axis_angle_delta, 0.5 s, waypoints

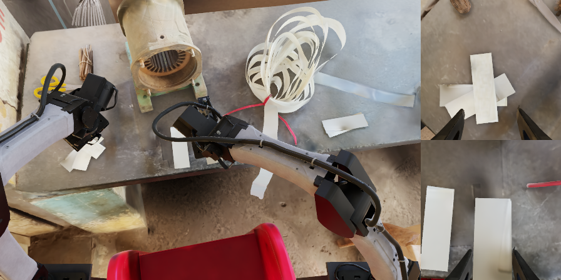R 362 2 54, 46 5 -89, 20 -98 5, 42. L 380 339 79, 29 37 -88, 78 -63 -1, 59. Camera -1 8 866, 41 -1 -91, -1 -100 0

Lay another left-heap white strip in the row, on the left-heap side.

right position: 1.5 2.4 -2.1; rotation: 0.59 -0.54 -0.60 5.5; gripper: 3.5
left position: -0.3 1.8 -2.5; rotation: 0.38 0.22 0.90 1.6; gripper: 6.0
